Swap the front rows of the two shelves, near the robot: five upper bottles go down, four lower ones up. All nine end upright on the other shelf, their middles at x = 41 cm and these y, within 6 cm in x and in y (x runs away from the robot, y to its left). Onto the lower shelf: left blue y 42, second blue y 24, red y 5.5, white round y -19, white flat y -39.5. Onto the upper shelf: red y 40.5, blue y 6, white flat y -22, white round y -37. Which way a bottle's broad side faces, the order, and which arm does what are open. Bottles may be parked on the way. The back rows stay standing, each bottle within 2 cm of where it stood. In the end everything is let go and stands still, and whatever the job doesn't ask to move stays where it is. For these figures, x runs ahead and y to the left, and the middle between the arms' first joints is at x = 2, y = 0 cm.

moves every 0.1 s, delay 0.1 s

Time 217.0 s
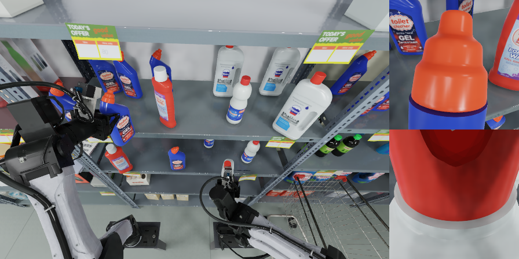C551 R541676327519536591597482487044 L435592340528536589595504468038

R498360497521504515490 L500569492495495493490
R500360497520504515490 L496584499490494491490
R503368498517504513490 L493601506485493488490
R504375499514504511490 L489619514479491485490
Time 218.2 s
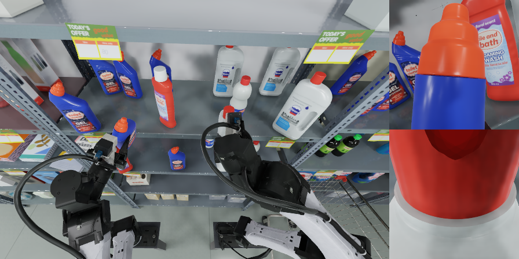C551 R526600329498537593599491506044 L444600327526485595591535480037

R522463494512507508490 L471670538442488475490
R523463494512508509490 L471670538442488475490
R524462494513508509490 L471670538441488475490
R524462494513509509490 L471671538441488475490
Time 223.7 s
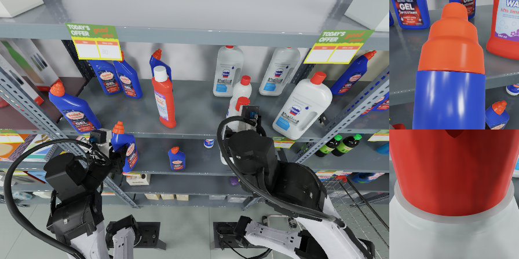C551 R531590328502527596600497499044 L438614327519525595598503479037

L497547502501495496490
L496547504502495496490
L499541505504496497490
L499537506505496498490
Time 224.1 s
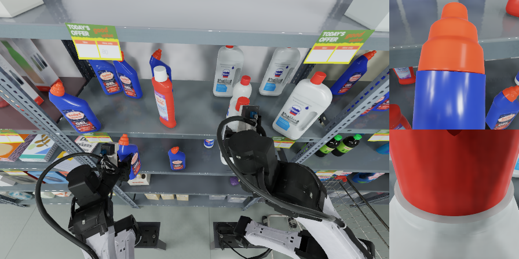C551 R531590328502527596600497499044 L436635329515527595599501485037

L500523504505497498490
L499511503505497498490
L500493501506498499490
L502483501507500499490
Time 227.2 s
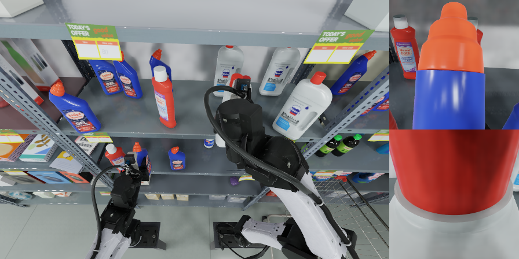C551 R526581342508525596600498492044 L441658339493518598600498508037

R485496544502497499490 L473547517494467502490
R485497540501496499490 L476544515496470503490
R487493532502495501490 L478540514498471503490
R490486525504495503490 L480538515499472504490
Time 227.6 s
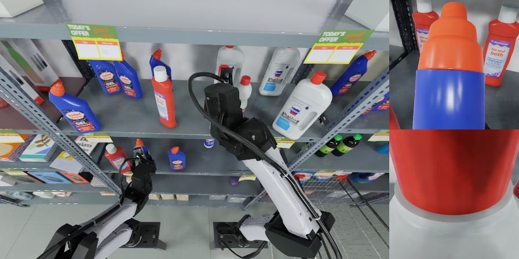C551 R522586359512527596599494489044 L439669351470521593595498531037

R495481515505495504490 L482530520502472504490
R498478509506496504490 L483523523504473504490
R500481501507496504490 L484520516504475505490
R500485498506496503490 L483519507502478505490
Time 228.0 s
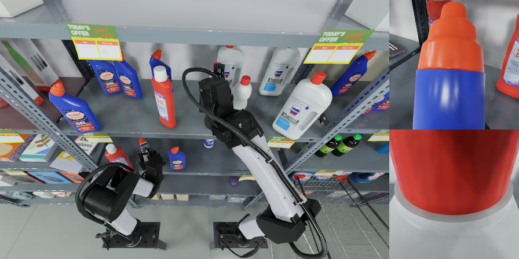C551 R519588366512528595599494489044 L438679363452518586587499549037

R500492496505496503490 L483518496500482505490
R501503494502496501490 L484518490499486504490
R502504492502496501490 L485518486499489503490
R504500488503496502490 L487520485498491503490
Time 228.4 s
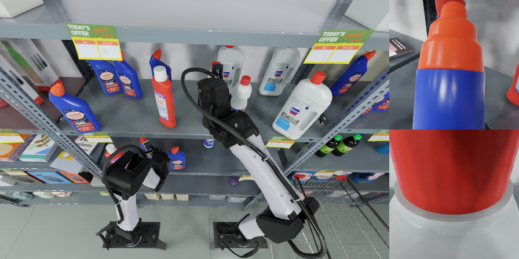C551 R518589368512525596599496489044 L437684367443514581582499558037

R504501489501496501490 L488518484498492503490
R503502491500495500490 L488515484497492503490
R502502492500495500490 L488510485497492503490
R501502493500496500490 L488506485498492503490
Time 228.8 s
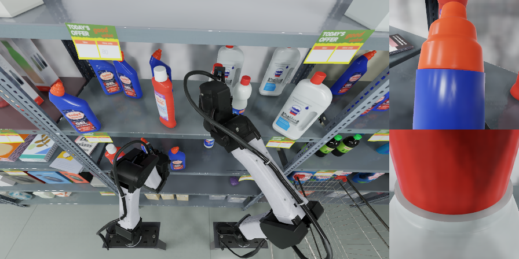C551 R519589367511523597599498489044 L437689367442514580581499559037

R501502493499496499490 L488505485498493503490
R500502494499495499490 L488505484498493503490
R500501494499495499490 L488506484497493503490
R500502494499495499490 L488506483497493503490
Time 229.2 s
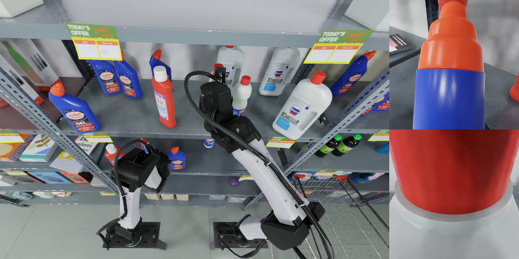C551 R519589367511522597599499489044 L437688368442513580581498559037

R500501494499496499490 L489506484497493503490
R499501496499496499490 L491506486496495503490
R498501498499497499490 L493506489497496502490
R498501499 L496504493498498501490
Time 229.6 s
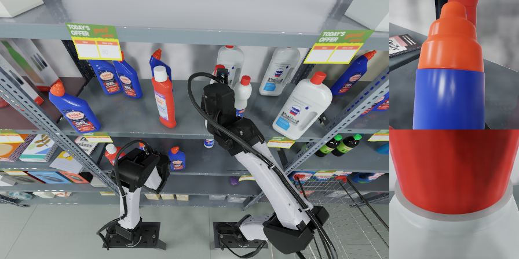C551 R520589366509523597600499491044 L435689365437513577578499563037

R498501500 L497503495
R498501500 L498503496
L499503497497500502490
L499503497
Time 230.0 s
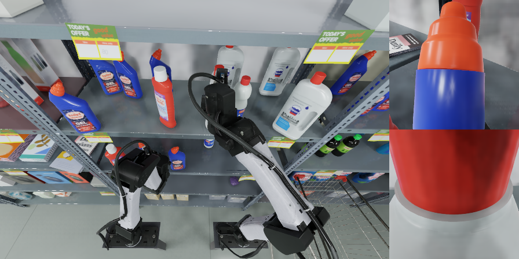C551 R519589365508523597600498492044 L434689364436513576577499564037

L498503498
L499502498
L499502499
L499502499
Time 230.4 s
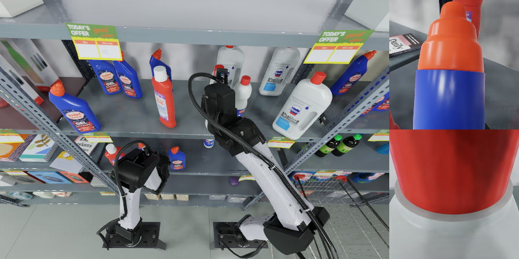C551 R519589365508523597600498492044 L434689364436513576577499564037

L499502499
L499502500
L499502500
hold
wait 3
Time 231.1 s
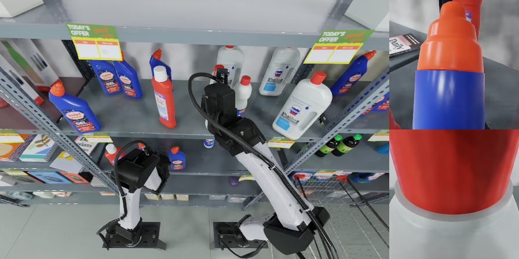C551 R519589365508523597600498492044 L434689364436513576577500564037

R500501500500500500540 L500501500500501500532
R500501500500500500540 L501501500500501500532
R500502500499500500540 L501502499500501500526
R497508504498500498511 L504500502502501498500
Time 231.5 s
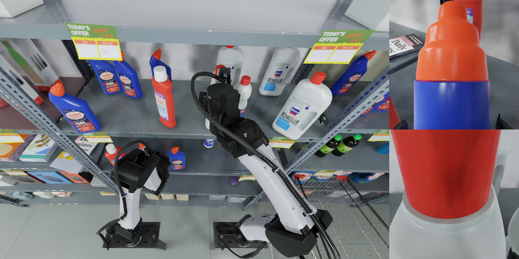C551 R521586364507520598600500492084 L434689363436514575576504564067

R494513502496500498505 L506500499502501497500
R493514497496500498500 L508500496503501497500
R500500500500500500500 L500500500500500500500
R500500500500500500500 L500500500500500500500
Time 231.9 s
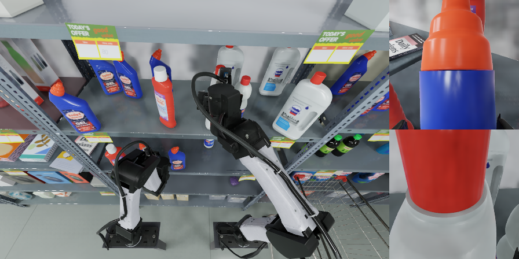C551 R520586363507521598600500493091 L434690361435514574576507565067

hold
L502499502
L502499503503501497500
L503499503503501497500
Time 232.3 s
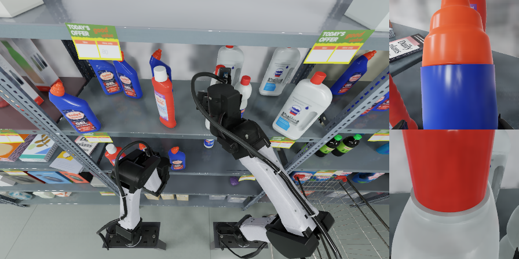C551 R520586363507520598600500493091 L433691361434514574575510565067

R499501493 L507499498503501497507
R498501486 L511499494503501497507
R498501472 L516499486503501497500
R497503463 L521497482504501496500
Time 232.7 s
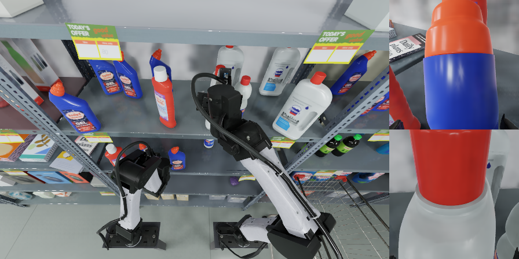C551 R520585360506520598600500494091 L434691359434515574575512565074

R501506465 L519493482505501494500
R505509473499503500500 L517489485507501493500
R514511479498501499500 L514489488507504490500
R521513480497499498500 L514490489505508490500
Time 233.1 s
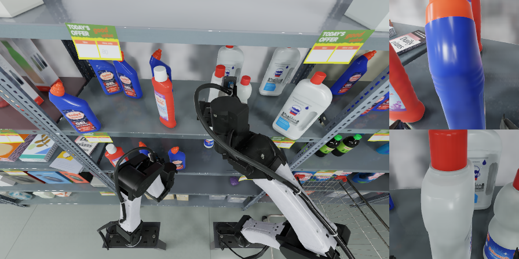C551 R520583348504519598600501496091 L440692353436516575577516562074

R538511481497496498500 L517491490501516487500
R551511483497493498500 L524492493496524485500
R552512487497491497500 L529493497492531483500
R542514490496487497500 L534494502490535482500
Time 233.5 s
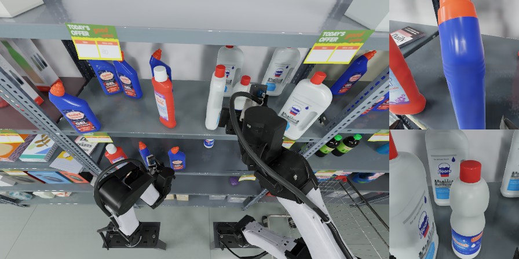C551 R540583341508517598600503492091 L442690347447524581585514551074

R530518496494484496500 L536496504489538484500
R523520500494482497500 L537497504489540487500
R520521502494481498500 L538498503490542490500
R521519501495481499500 L540498502491544492500
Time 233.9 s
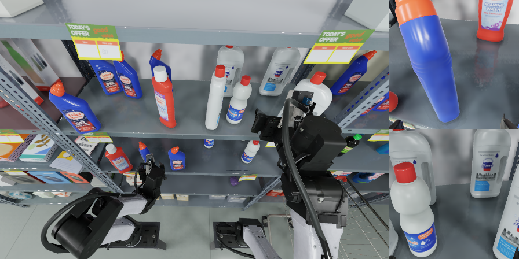C551 R561582336511517598599501489091 L447688347477539589597507522074

R526517498497480500500 L541498501494546493500
R532517499498479501500 L542497499496548493500
R544518499499477502500 L542498495500549493500
R553516498501475502500 L543496493503549492500
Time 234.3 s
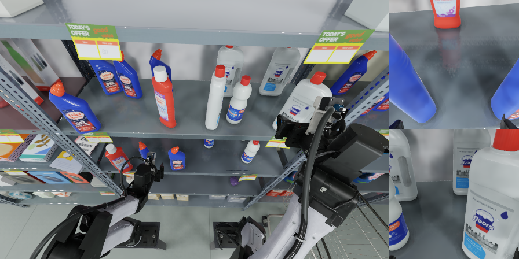C551 R578585333508518598600499492091 L452690347510548587599504486074

R551508497506475501500 L543497489506549490500
R545500496510476498500 L541498484508548489500
R528497496510480497500 L536495483508541488500
R515492497510484495500 L531494482507534489500
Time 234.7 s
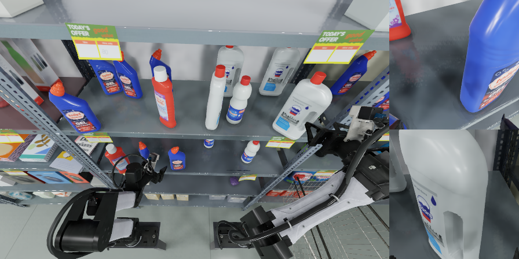C551 R601591333493519598600506506091 L458692347545544578587499450074

R503492498507489496500 L524490486506523491500
R499495499505493498500 L517489491504516493500
R499498499504495499500 L512490494503510495500
R501500500503496500500 L509491497502507496500
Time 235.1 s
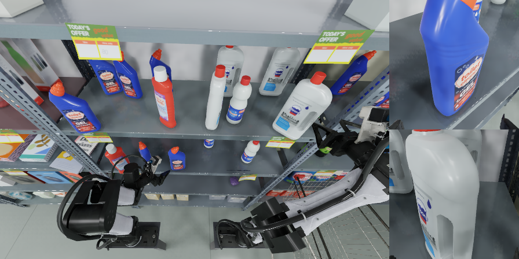C551 R603589332485513598599501515091 L463692344562538569575497434074

R501502500502497502500 L507492498502505496500
R502502500501498502500 L506492499502505496500
R503503500 L505493500501504496500
R503504500 L503495500501502497500
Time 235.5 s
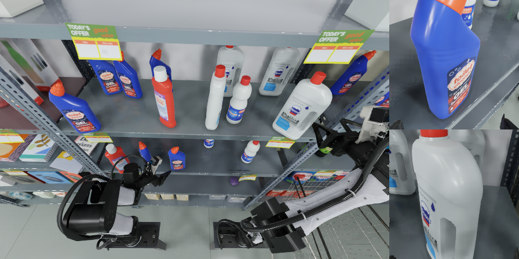C551 R603588332483512598599500517091 L465691343565536567573496431074

R503504500 L502496502
R501503500 L500497502
hold
L499499502
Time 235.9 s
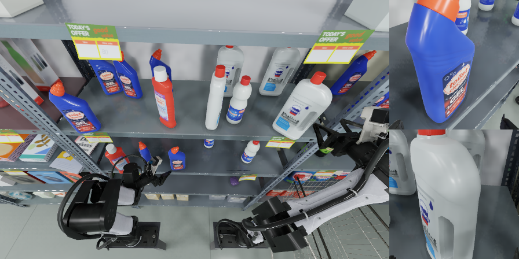C551 R603588332482511598598501518091 L466690343567534566571496430074

L499499502
L499499502
L499499502
L499499502
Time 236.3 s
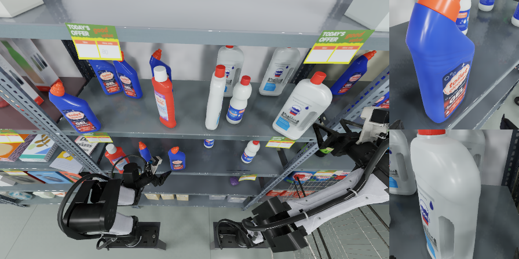C551 R603589332482511598598501518091 L466690343567534566571495430074

L499499502
L500499502
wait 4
R499500505500496500500 L502500503500500501518
R497500509501492500500 L503500506501501502518
R495496516501489497500 L508501513501501503509
R488490521502486494500 L514503517501501503500
